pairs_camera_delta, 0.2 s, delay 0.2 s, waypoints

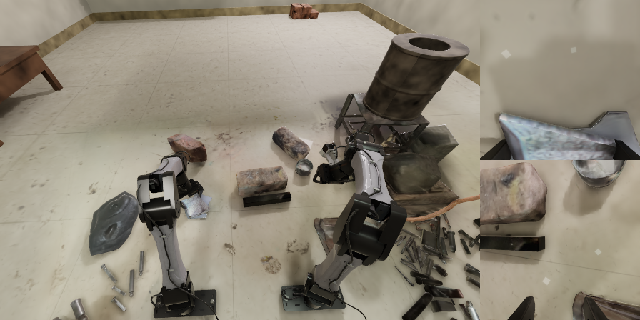R 314 76 781, -26 36 89, 96 6 26, 42. L -224 186 921, 13 72 68, 79 -49 37, 83. Camera 826, -2 -66 -75

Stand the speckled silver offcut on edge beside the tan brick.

R: position x=-1 y=+0 z=+0 rotation rx=+0.1 ry=+0.2 rz=-0.4 grip=-1 | L: position x=+19 y=-31 z=-37 rotation rx=-0.8 ry=+0.0 rz=+0.3 grip=-41
